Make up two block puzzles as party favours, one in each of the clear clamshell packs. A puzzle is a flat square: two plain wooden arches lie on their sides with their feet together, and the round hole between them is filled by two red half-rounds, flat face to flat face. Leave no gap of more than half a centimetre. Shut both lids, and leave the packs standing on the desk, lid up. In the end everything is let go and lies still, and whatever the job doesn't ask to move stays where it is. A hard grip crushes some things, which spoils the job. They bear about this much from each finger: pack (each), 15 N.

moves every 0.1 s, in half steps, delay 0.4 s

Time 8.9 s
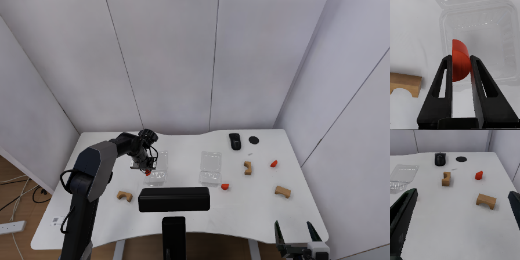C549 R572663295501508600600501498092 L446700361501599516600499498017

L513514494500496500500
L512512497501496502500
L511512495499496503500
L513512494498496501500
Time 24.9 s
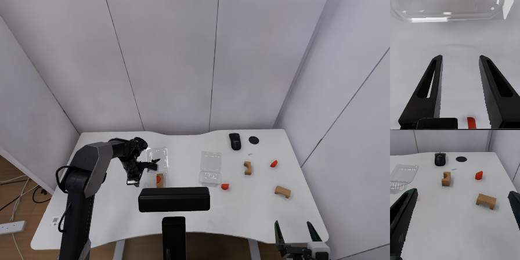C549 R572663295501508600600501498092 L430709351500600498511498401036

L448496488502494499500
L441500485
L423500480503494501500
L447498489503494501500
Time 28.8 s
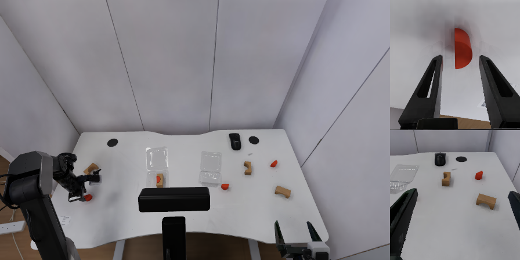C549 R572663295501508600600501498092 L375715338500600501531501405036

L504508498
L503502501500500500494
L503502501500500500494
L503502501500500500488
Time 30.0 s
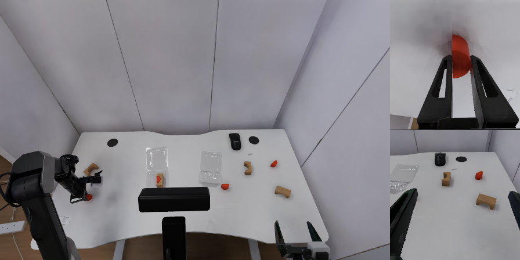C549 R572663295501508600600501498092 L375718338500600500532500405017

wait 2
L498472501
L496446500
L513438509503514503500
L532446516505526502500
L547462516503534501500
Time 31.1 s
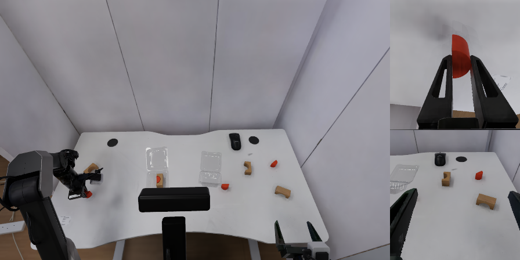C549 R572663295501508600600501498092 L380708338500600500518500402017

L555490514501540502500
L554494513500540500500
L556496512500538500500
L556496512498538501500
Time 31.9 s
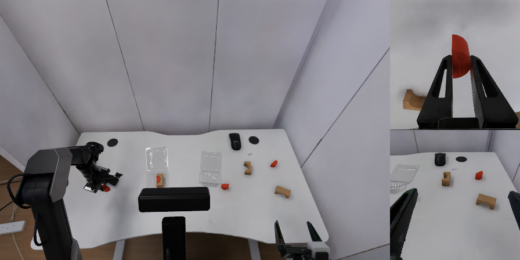C549 R572663295501508600600501498092 L401705343500600500464500407017

L556500512498540501500
L555500510498538501500
L554500513500538500500
L554502513500540500500
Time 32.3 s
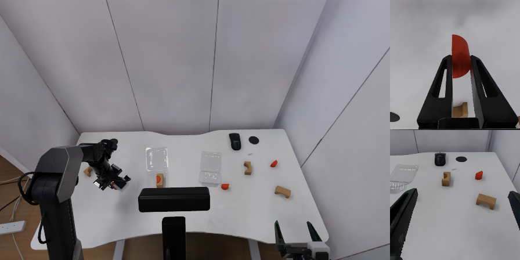C549 R572663295501508600600501498092 L412704346500600501441501420017

L554502513498538501500
L555504510498538501500
L556508512500538500500
L551510510498536501500
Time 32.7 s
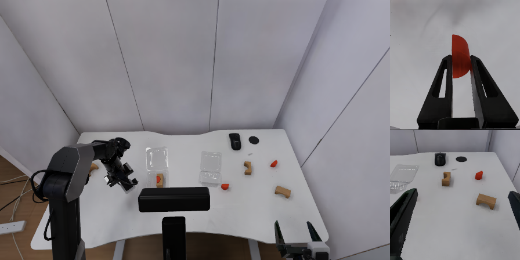C549 R572663295501508600600501498092 L422704348501600501421501439017

L543510507499530503500
L534508507499524503500
L521506502498514501500
L515504504500510500500
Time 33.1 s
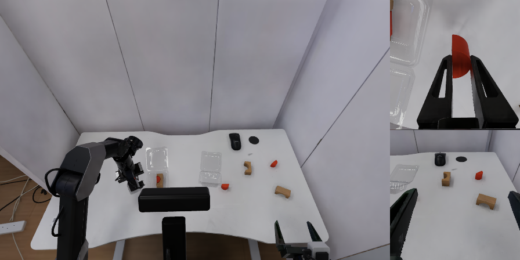C549 R572663295501508600600501498092 L432705350501600500408501461017

L515504504500512500500
L517504503500512500500
L516504501500512500500
L514502502498512501500
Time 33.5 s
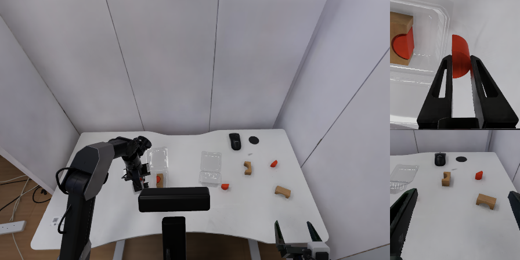C549 R572663295501508600600501498092 L437706351500600500404500472017

L515502504498512501500
L513504505500510500500
L505504502
hold
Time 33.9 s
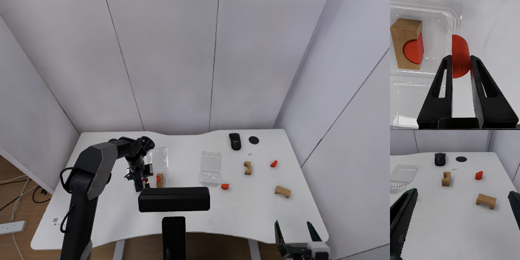C549 R572663295501508600600501498092 L440707352500600500402500480017

hold
hold
L516498515
L530496528501500502500
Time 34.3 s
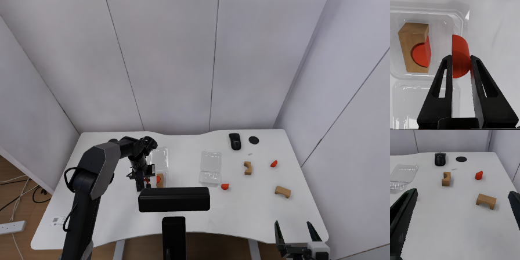C549 R572663295501508600600501498092 L442707352500600499401500484017

L531500525
L522518514
L510526508
L507526506
L506520504
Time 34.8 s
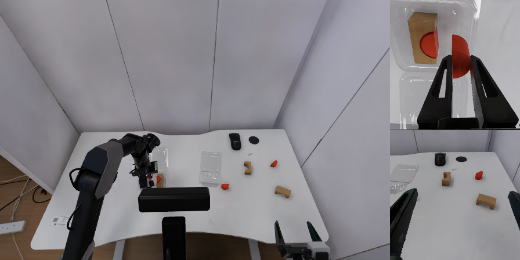C549 R572663295501508600600501498092 L446706356500600501401500485017

L507518501
L506516499
L505514498
L505510498
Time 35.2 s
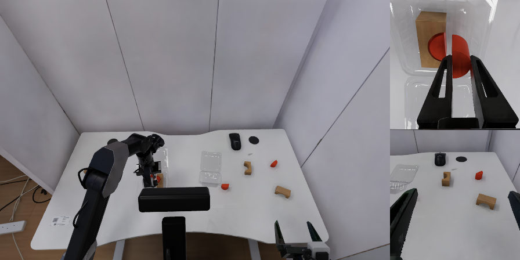C549 R572663295501508600600501498092 L448710357500600499401499485017

L506506499
L504504500
L502504499
L502502499498500501514
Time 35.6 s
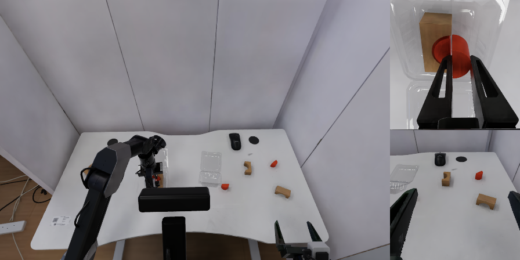C549 R572663295501508600600501498092 L449712358500600500401500485017

L501502502500500500509
hold
hold
hold
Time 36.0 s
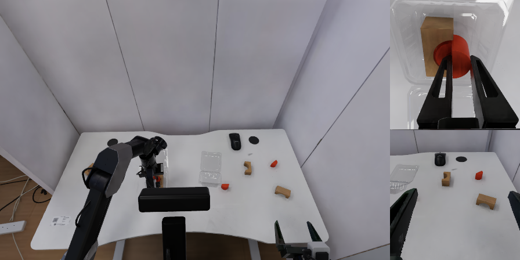C549 R572663295501508600600501498092 L450713357500600500401500485021

hold
hold
hold
hold
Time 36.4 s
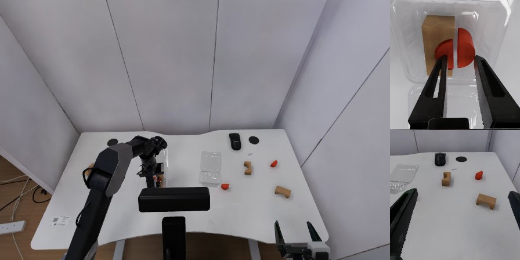C549 R572663295501508600600501498092 L450713358500600500401500485026

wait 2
L500484500
L500470500
L488454503501494502540
L477444508503492501540
L453464513503486503536
L431486516505478502516
L419500515503476503506
L445500510502484504500
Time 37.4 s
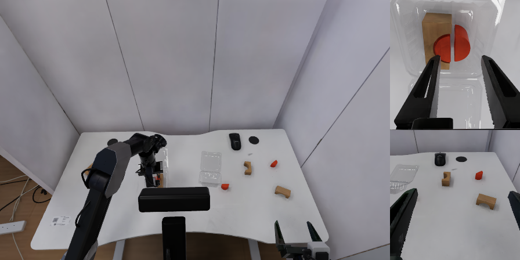C549 R572663295501508600600501498092 L448707357499600499401498483059

L446498512503484503500
L438500513503480503500
L420502512503476503500
L443500511503484503500
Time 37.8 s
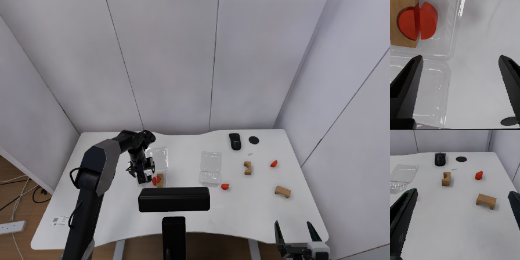C549 R572663295501508600600501498092 L436706360496600501405497470075

L445500510503484503500
L438500513505480502500
L420502512503476503500
L442500509501484502500
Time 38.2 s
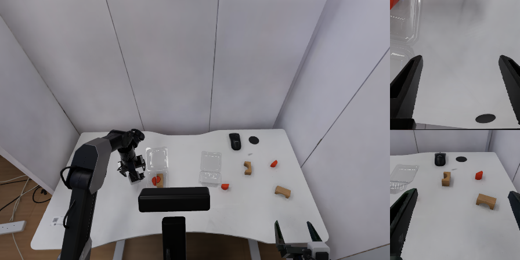C549 R572663295501508600600501498092 L424707362494600502409496459076

L445502510503484503500
L437506511503480503500
L423506513503476503500
L442504509503484501500
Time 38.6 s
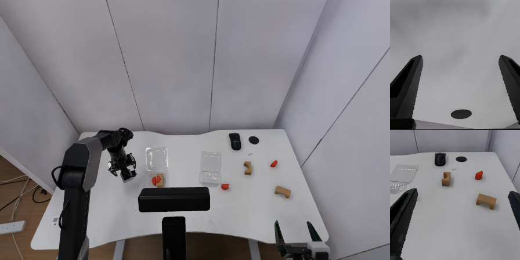C549 R572663295501508600600501498092 L413707364493600504415496448076

L444506512503484503500
L436504514505480502500
L423506515505476502500
L444504508503484501500
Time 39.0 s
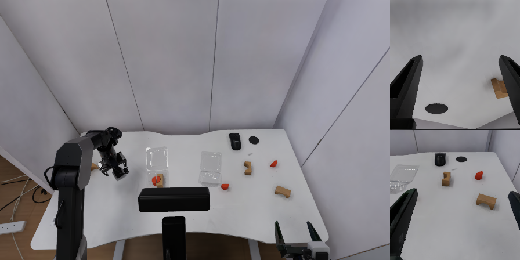C549 R572663295501508600600501498092 L402708366491599505422496438076

L444506508503484501500
L434506510503480501500
L428506511504478500500
L447506504503484501500
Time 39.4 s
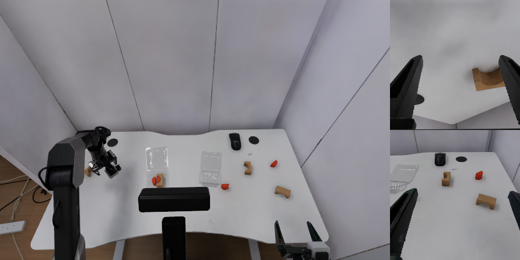C549 R572663295501508600600501498092 L390708368489599506430497429076

L460506503500488500500
L461504507502488499500
L464504508503488501500
L466506502502490499500
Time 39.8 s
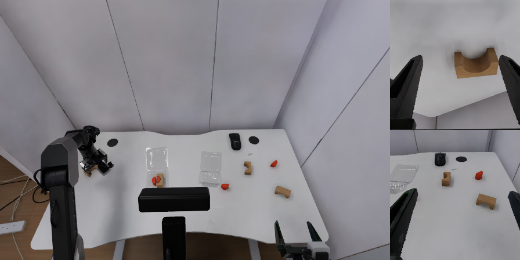C549 R572663295501508600600501498092 L379709370487599508439498421076

L475504503500492500500
L480504500500494500500
L483504501500496500500
L483502501500494500500
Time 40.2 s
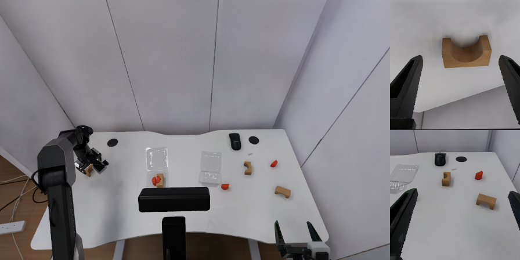C549 R572663295501508600600501498092 L373710372485599509444499417076

L481502502
L483502501502496499500
L488502499
L496500500
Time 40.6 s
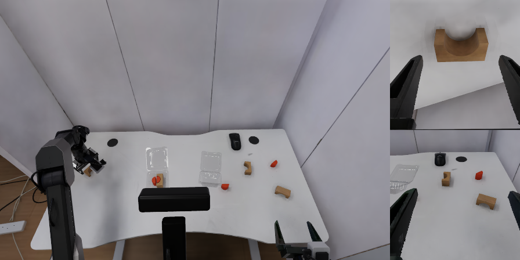C549 R572663295501508600600501498092 L370710372485598509447500415076

L498500501
hold
hold
L505512502
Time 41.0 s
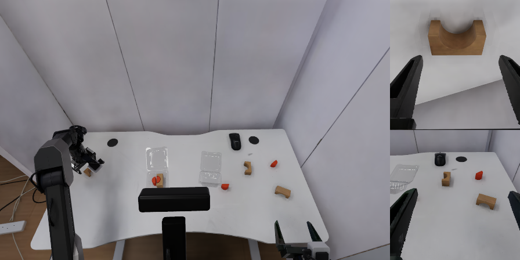C549 R572663295501508600600501498092 L367710372484598509449500414076

L508522503499502498500
L511526504
L510524502499504498500
L508514503
L503512503
L499512503
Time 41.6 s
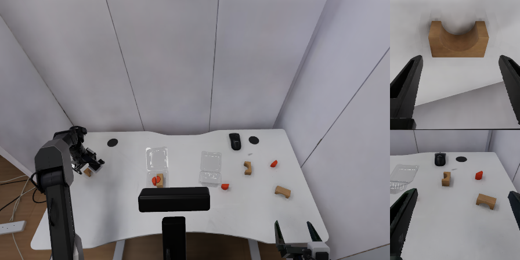C549 R572663295501508600600501498092 L367712373485598509449500414076

L498516501
L497518499
L500512500
L500506500
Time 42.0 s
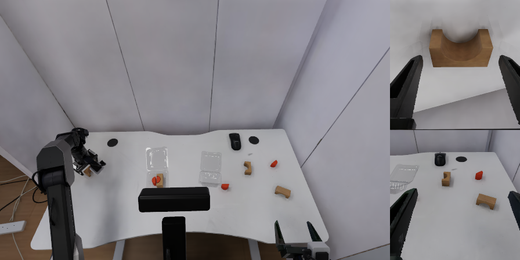C549 R572663295501508600600501498092 L368715373485598510448501415076

hold
L501500502500500500494
L501502502500500500494
L502502499500500500488
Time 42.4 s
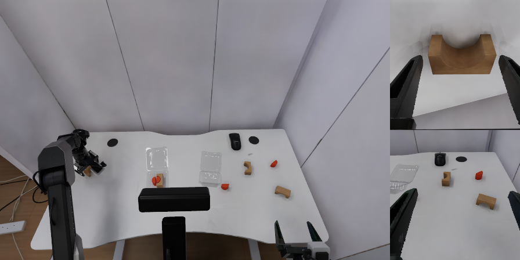C549 R572663295501508600600501498092 L368717373485598509448500415076

L502500499500500500488
L501498502500500500488
L501500502500500500488
L500500500500500500488
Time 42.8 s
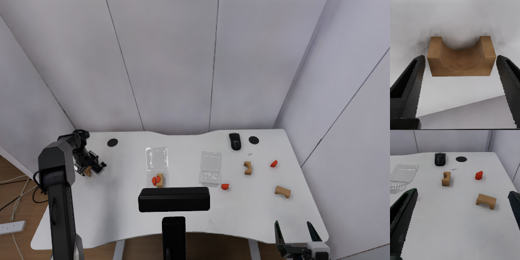C549 R572663295501508600600501498092 L368718373485599509448500415066

L500500500500500500494
L500500500500500500494
L500500500500500500494
L500500500500500500504
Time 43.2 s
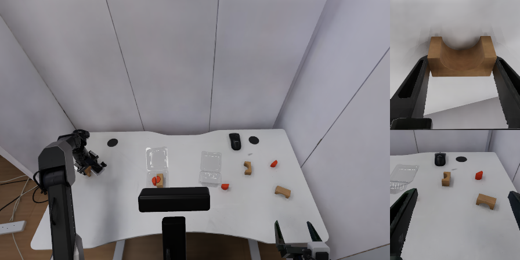C549 R572663295501508600600501498092 L368718373485599509448500415059

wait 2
L502474499
L504448498
L530440497503494501500
L555442495503488501500
L575458490500488500500
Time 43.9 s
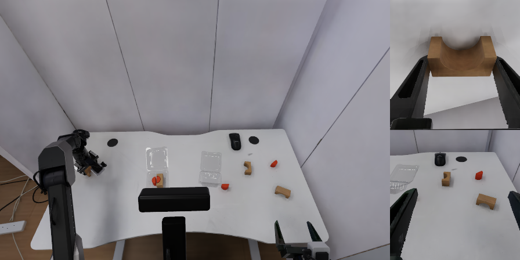C549 R572663295501508600600501498092 L368717373486599508448499415059

L578472488503488501500
L573480486501490502500
L574482488501490502500
L576486487500488500500
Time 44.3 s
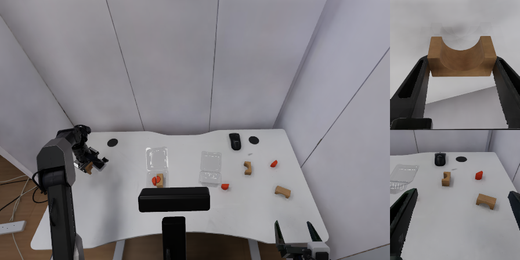C549 R572663295501508600600501498092 L376707372486599508456501410059

L575490486500490500500
L574492484498490501500
L577492485500488500500
L575494486500490500500
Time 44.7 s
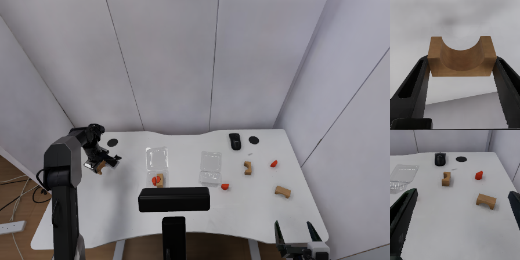C549 R572663295501508600600501498092 L390705369485599506466501406059

L574496484499490503500
L577496485499488503500
L577498485498490501500
L576500487500490500500
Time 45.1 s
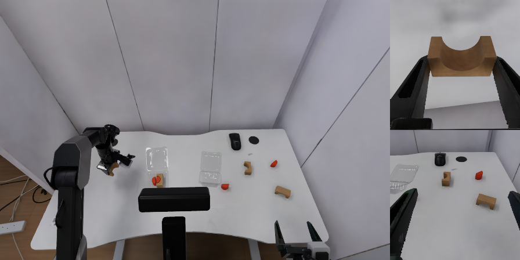C549 R572663295501508600600501498092 L404704366485599505476501403059

L575502486500488500500
L573502486499490503500
L575504486499490503500
L575508486499490503500
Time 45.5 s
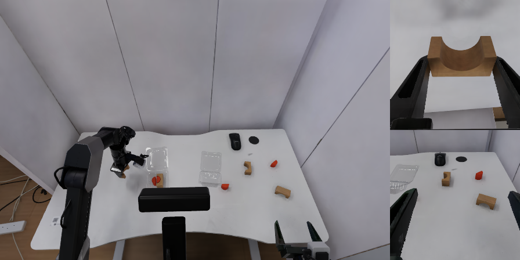C549 R572663295501508600600501498092 L418704363484599502488500401059

L570510485498492501500
L546508490
L536508492498496501500
L534506493501494502500
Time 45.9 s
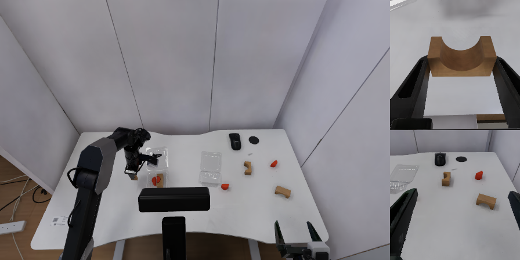C549 R572663295501508600600501498092 L431704360483599500499500400059

L532508494501496502500
L530508493498496501500
L523506496
L518506496501498502500
